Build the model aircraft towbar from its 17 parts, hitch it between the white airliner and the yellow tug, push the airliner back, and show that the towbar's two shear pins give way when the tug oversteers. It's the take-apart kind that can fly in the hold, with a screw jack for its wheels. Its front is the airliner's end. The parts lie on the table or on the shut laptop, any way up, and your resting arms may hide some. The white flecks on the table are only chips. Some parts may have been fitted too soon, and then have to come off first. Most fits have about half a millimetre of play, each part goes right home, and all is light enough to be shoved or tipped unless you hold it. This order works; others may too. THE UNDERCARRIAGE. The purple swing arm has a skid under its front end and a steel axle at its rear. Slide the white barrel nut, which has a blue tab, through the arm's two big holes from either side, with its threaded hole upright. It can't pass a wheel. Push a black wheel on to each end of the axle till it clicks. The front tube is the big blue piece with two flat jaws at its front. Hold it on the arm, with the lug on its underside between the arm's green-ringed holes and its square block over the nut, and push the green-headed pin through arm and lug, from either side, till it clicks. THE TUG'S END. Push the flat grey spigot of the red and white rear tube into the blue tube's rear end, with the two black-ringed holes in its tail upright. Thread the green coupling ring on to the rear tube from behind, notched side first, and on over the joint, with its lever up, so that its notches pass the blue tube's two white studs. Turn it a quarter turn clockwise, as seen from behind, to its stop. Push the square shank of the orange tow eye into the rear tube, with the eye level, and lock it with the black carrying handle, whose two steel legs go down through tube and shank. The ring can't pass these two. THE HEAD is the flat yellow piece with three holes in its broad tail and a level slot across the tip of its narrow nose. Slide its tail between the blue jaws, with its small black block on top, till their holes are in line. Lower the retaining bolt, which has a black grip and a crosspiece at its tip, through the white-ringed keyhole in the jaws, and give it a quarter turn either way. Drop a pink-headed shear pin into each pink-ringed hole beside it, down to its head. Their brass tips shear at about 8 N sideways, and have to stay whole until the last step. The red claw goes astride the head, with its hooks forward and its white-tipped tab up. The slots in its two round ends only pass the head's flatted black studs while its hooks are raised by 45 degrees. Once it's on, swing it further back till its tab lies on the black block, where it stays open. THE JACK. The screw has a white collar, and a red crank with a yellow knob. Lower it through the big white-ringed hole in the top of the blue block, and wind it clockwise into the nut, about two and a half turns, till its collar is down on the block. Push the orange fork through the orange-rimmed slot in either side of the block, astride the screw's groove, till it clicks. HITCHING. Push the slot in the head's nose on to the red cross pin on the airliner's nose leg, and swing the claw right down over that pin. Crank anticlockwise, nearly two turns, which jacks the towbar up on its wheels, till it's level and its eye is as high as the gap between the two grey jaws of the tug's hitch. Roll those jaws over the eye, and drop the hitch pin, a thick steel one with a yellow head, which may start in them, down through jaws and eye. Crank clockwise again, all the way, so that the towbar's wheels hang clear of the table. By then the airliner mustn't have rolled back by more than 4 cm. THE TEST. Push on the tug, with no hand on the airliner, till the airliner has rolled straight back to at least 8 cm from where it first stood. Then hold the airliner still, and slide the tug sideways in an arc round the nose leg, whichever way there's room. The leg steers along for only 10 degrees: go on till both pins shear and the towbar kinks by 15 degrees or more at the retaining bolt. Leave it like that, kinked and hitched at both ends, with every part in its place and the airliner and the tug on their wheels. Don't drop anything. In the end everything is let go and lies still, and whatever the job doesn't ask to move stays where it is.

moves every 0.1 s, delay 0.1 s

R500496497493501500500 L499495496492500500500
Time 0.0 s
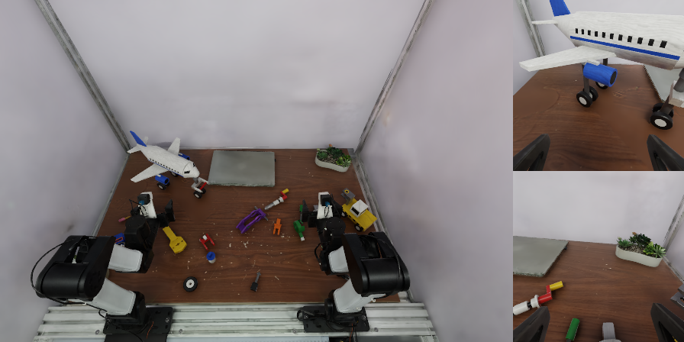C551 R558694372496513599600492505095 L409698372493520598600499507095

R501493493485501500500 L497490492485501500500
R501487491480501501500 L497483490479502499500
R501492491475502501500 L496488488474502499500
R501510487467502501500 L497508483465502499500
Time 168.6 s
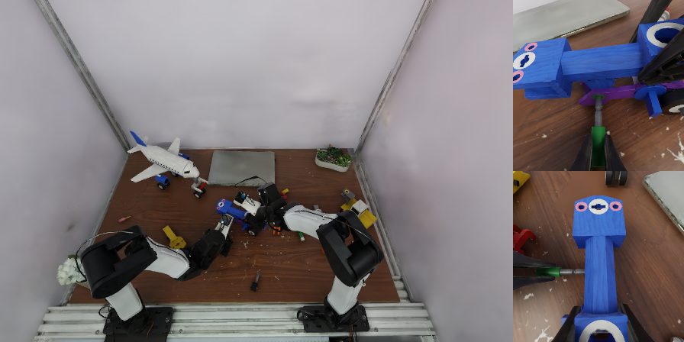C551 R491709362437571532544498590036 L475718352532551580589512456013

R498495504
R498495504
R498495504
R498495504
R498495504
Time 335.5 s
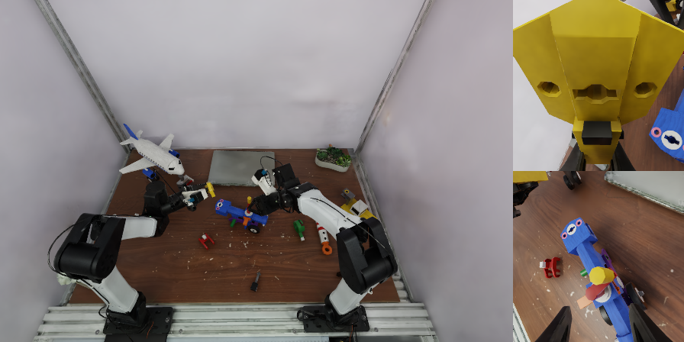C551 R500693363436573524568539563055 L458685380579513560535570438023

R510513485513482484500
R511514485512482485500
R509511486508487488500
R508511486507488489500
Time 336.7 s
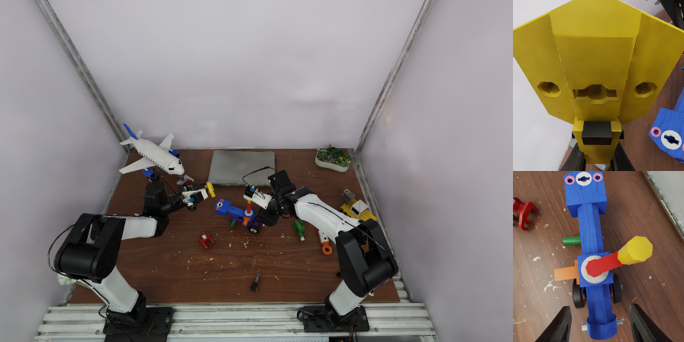C551 R504700360449582525543499590055 L458685380579513560535570438023

R504503488497499498500
R504504488497500498500
R503503490497500498500
R502502493
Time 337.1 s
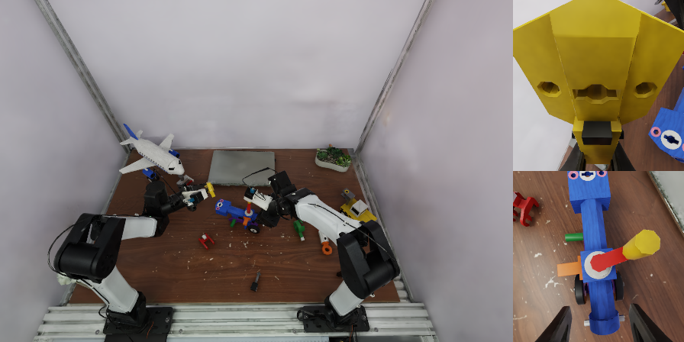C551 R504700358450583525542498591055 L458685380579513560535570438023

R501501497
hold
hold
hold
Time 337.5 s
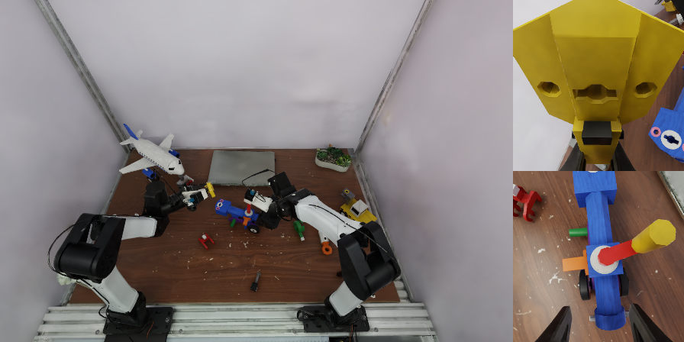C551 R505700357451584523541499591055 L458685380579513560535570438023

hold
R501499503499498500500
R503499506498495498500
R504498508497493497500
R503498511496491497500
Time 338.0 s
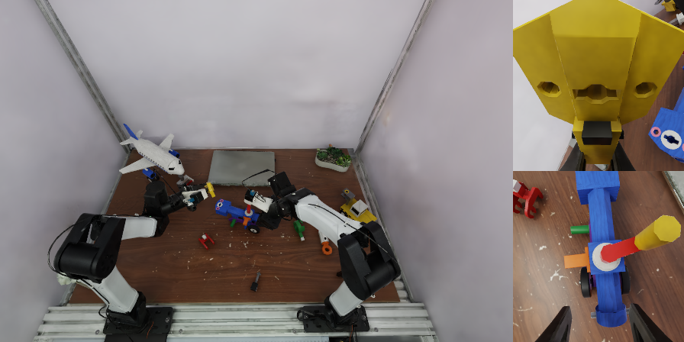C551 R505700357452585522539499592055 L458685380579513560535570438023

R502503506496493498500
R501506501496494499500
R499506498496496500500
R498504500497497501500
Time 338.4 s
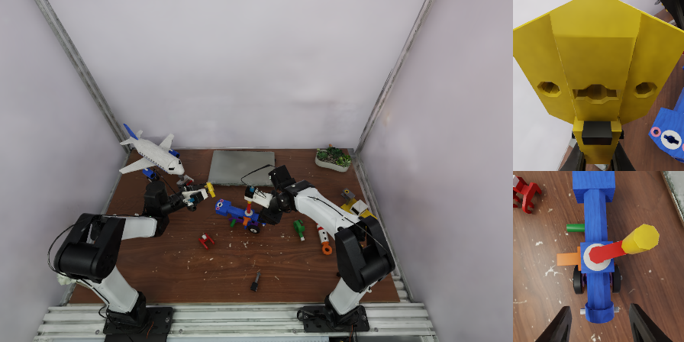C551 R507699358453587518534499594055 L458685380579513560535570438023

R497504502497498502500
R497503503498498502500
R498502503
R498500502
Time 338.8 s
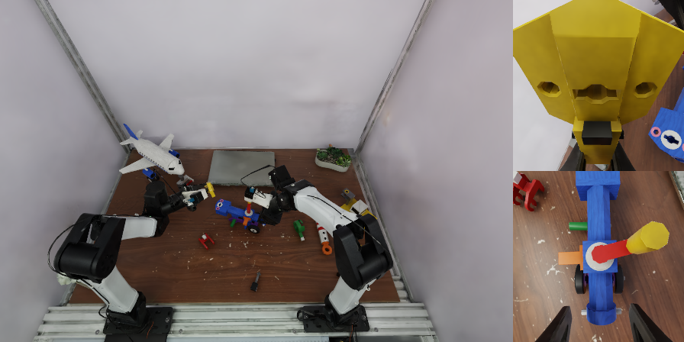C551 R506700359453587516533501594055 L458685380579513560535570438023

R499499501
hold
hold
hold
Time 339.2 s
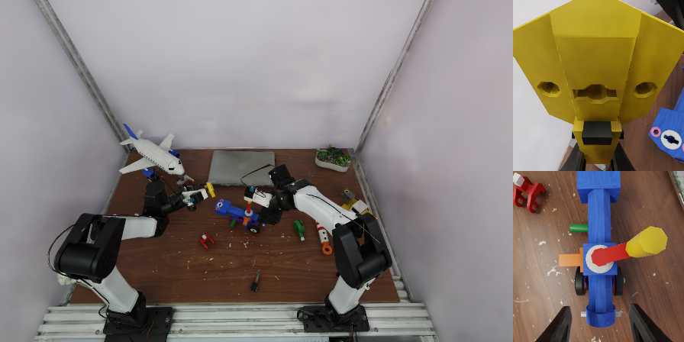C551 R506700359451586515532502595055 L458685380579513560535570438023

R495507503501501500500
R490512506503501500500
R489514507503501500500
R490515505
R493517502
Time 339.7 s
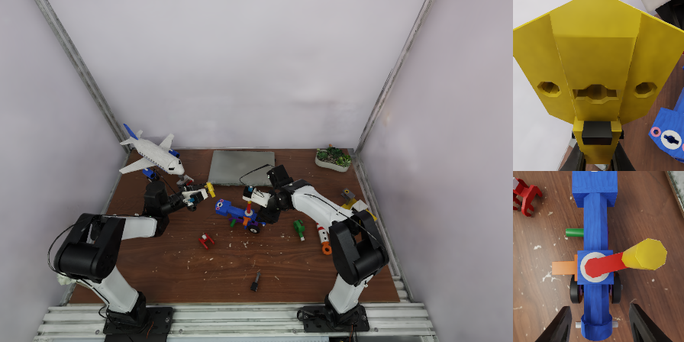C551 R504702361450585516532501595055 L458685380579513560535570438023

R495517501
R496517500
R498513500
R499513498500502497500
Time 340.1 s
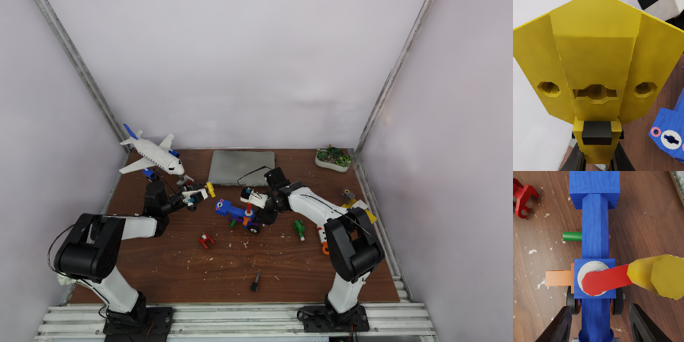C551 R502705361450585516532500595055 L458685380579513560535570438023

R499513497499502497500
R499515496499501497500
R499515496499501497500
R500512497499501497500
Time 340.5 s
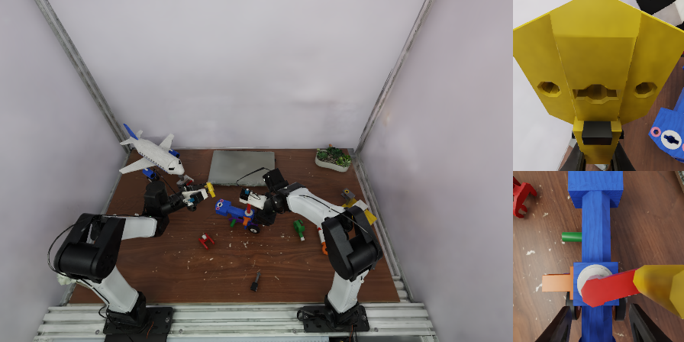C551 R501707361450585516532501595055 L458685380579513560535570438023

R501510497500502497500
R501508497
R501507497
R501507497
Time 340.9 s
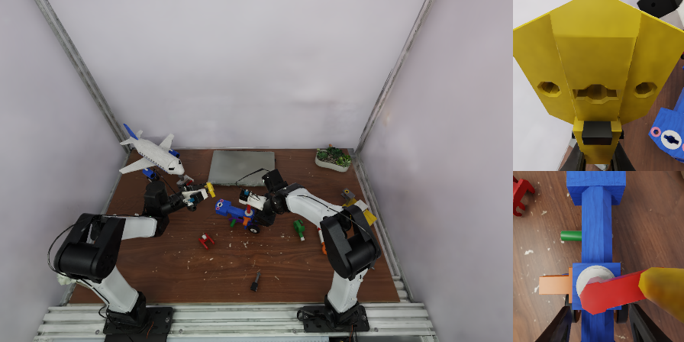C551 R501708361451586516532501595055 L458685380579513560535570438023

R502507497
R501505498500501499460
R501502500500501499460
R500499501501500500478
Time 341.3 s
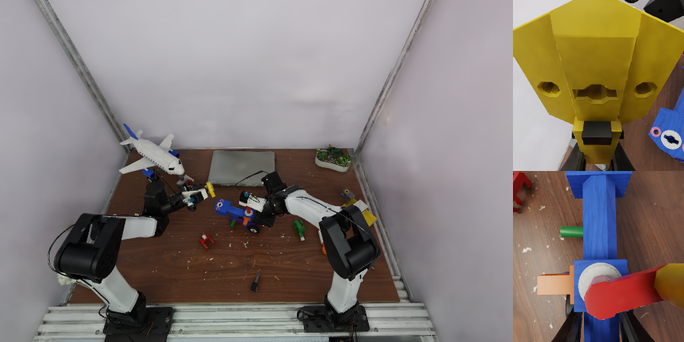C551 R501709360452587516533501595032 L458685380579513560535570438023

R500499501501500500487
R500499501501500500487
R500499501501500500487
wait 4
R503495496500503499490 L500505503497498504490
R506491493500507499490 L501510506494496509490
R509488489499510498490 L502513509492495513490
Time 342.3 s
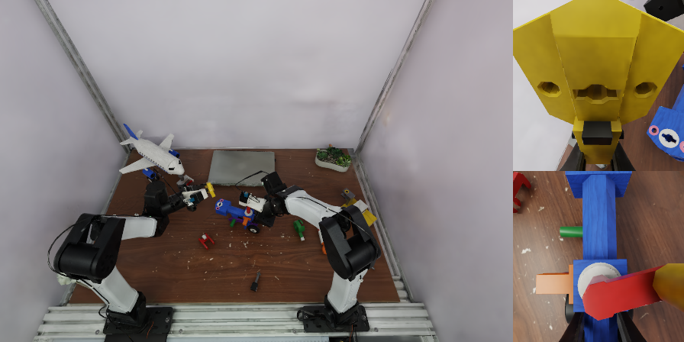C551 R501709360453587517534500594028 L457687380578516561535569437023

R510484488499511499490 L503513511492494516490
R513484481500516500490 L505512507492496520490
R516483474501520501490 L504511502490496524490
R518485469502523503490 L502508497490498527490
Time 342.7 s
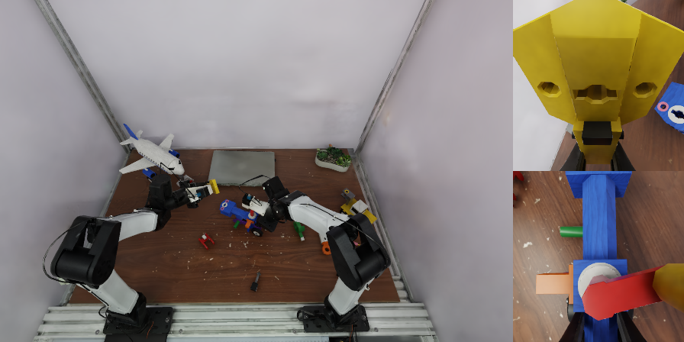C551 R505708355459588521545500589028 L458689384571531564529569434023

R517486471504524505490 L500507493490500529490
R514496477504521506490 L498510489489501530490
R512505481503517506490 L496514486488503530490
R505503493502511505490 L494514484487504530490
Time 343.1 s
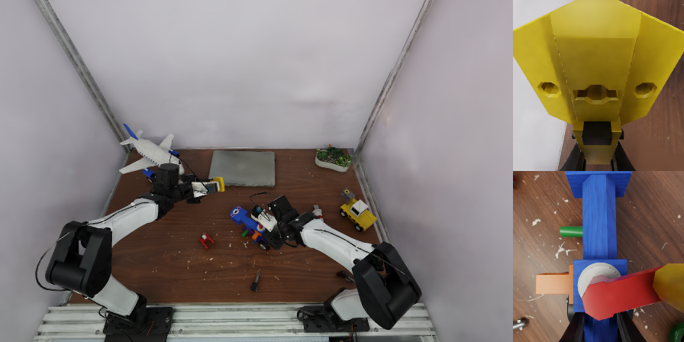C551 R512709342463588530562499579028 L458687384559552562513570429023

R502500499501507503490 L493512484488505529490
R501499502500503501490 L493511486488507529490
R500499501 L493515487487508529490
R500499501 L493521490485509529490
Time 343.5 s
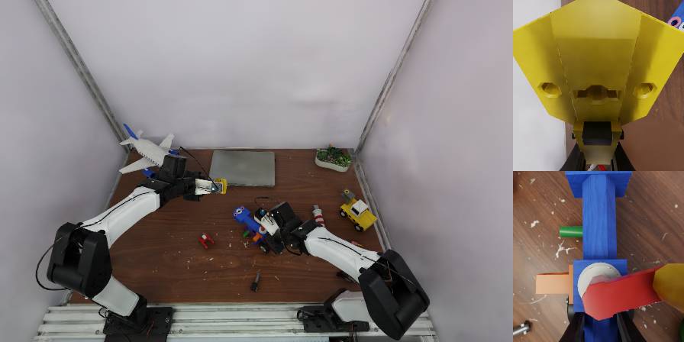C551 R513709340462586533567500575028 L457684382545569556494565425023

L493525490484510529490
L493526490484511529490
L493524490484512528490
L492522489484512528490
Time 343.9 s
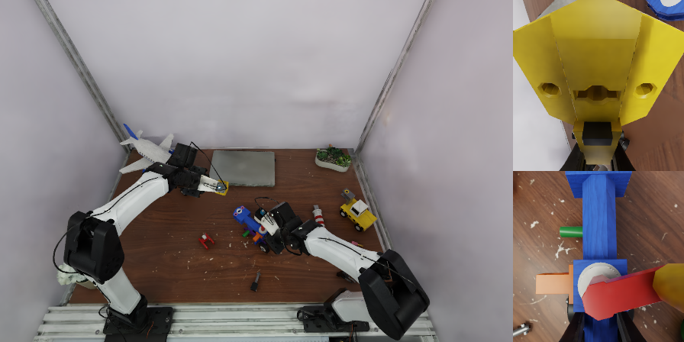C551 R513710340462586533567500574028 L456686383529584546473553420023

L491521488483513527490
L490522487483513527490
L490522488483514527490
L492529493483514527490
